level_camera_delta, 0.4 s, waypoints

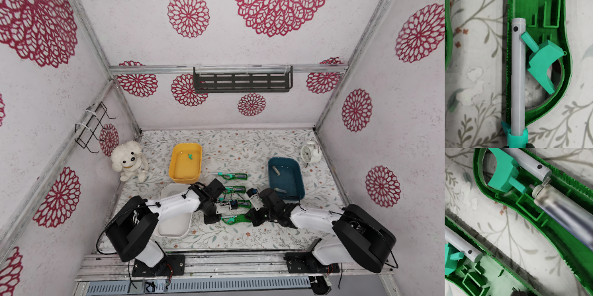R 113 865 310, -63 75 18, 71 47 53, 0. L -21 851 302, 29 96 2, 12 -2 -99, 11. Camera 880, 0 77 64, 100 0 0

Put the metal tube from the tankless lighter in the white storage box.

R501503501498501500500 L501475507501499500489
